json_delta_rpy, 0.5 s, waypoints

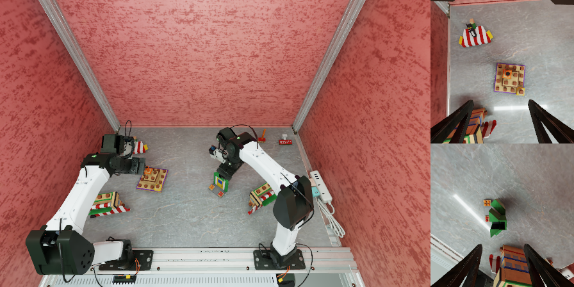R 316 -107 159, 13 10 -99, 78 -62 4, 68. L 324 305 191, 50 1 -87, -5 -100 -3, 90. Camera -122 -36 893, 63 -1 -77, -1 -100 1

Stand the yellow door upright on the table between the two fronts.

{"right": {"position": {"x": 2.6, "y": 15.6, "z": 9.8}, "rotation": {"roll": 6.2, "pitch": -1.6, "yaw": -1.0}}, "left": {"position": {"x": -0.1, "y": -0.1, "z": -0.1}}}
